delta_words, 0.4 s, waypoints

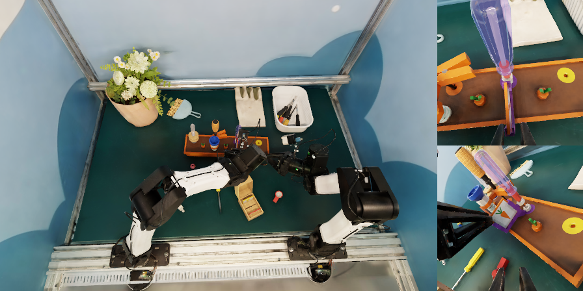R 197 834 421, -84 27 47, 53 57 63, 16. L 81 829 445, 7 61 79, 99 6 -13, 14. Camera 935, 1 87 49, 100 -1 0

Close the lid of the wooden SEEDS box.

R right 0 tipaway 0 open 1 L right 9 up 34 near 38 tipnear 11 cw 28 tipleft 18 close 5
